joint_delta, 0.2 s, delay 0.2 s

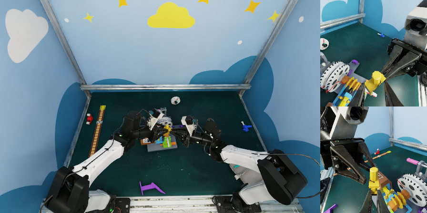R joints 36 85 34 43 -37 7, 290 -4 210, 35 93 -12, 90 -37 -22, 9. L joints -27 76 48 1 36 3, 299 41 223, 36 -85 -38, -85 -47 24, 30. Camera -112 78 906, 63 -3 -78, -2 -100 2

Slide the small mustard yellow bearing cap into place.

R504498501493482498491 L492499508512509505499
